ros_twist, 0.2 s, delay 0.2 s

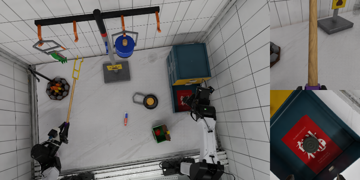R 364 -428 149, 27 -20 -94, -76 -65 -8, 52. L 336 305 135, 83 -49 -27, -50 -86 2, 20. Camera 283 -74 1164, 19 -3 -98, -14 -99 0

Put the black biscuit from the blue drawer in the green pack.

right_twist: {linear: {x: 0.050, y: 0.024, z: -0.062}, angular: {x: 0.05, y: 0.12, z: -0.21}}
right_gripper: {position: 0.052}
left_twist: {linear: {x: 0.000, y: 0.000, z: 0.000}, angular: {x: 0.00, y: 0.00, z: 0.00}}
left_gripper: {position: 0.009}
